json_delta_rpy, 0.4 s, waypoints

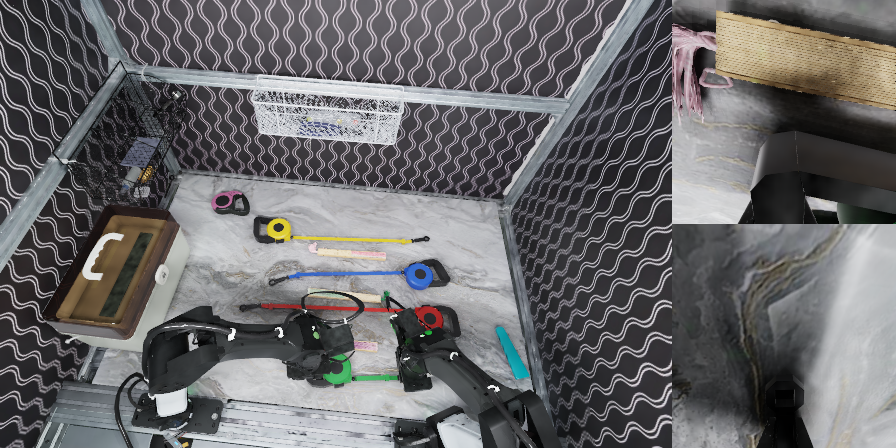R 138 -237 13, -2 -1 -100, -98 -19 2, 10. L 125 14 19, -2 1 -100, 21 -98 -1, 20. Camera -90 -47 995, 57 3 -82, 9 -100 3

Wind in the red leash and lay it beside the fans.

{"right": {"position": {"x": -1.0, "y": -0.4, "z": 18.0}, "rotation": {"roll": 0.0, "pitch": 0.2, "yaw": 0.0}, "grip": 0.26}, "left": {"position": {"x": 1.3, "y": -2.1, "z": 20.3}, "rotation": {"roll": -0.7, "pitch": -0.5, "yaw": 0.0}, "grip": 0.36}}
